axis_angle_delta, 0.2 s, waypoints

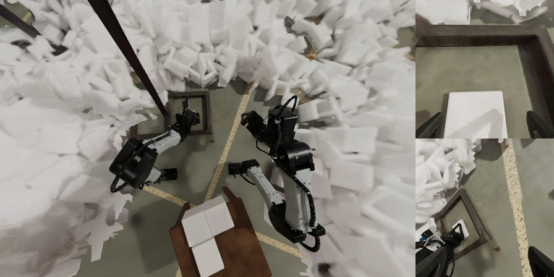R 225 -229 274, 64 10 -76, -49 -71 -51, 93. L 370 63 55, 76 -8 -65, -6 -100 6, 93. Camera 74 -6 772, 17 -5 -98, -8 -100 4

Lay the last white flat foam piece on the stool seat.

right position: 0.0 0.0 0.0; gripper: 9.4
left position: 0.6 0.3 0.1; rotation: -0.07 -0.73 0.68 2.2; gripper: 9.4
